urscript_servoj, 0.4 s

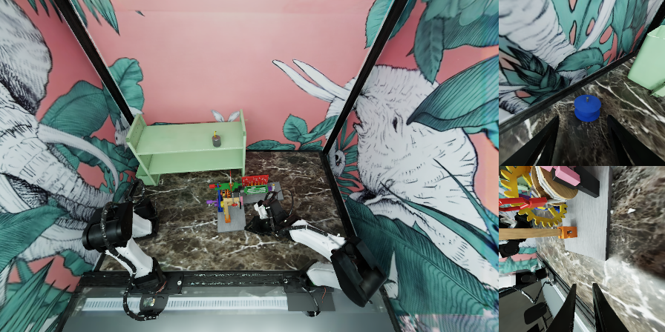R joints 34 74 32 -11 -31 46, 199 -63 74, 13 71 -70, 3 -70 -71, 20. L joints 16 102 20 52 -35 -18, 310 490 33, 53 74 -42, 81 -58 0, 65. Camera -106 -46 891, 63 -2 -77, -1 -100 2
servoj([0.5973, 1.2976, 0.5578, -0.1859, -0.5404, 0.8106]) # right
rq_move(201) # right
servoj([0.2777, 1.7763, 0.3474, 0.9058, -0.6033, -0.3071]) # left
rq_move(75) # left

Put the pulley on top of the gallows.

servoj([0.3328, 1.8923, 0.4001, 1.0073, -0.5237, -0.2628]) # left
rq_move(74) # left
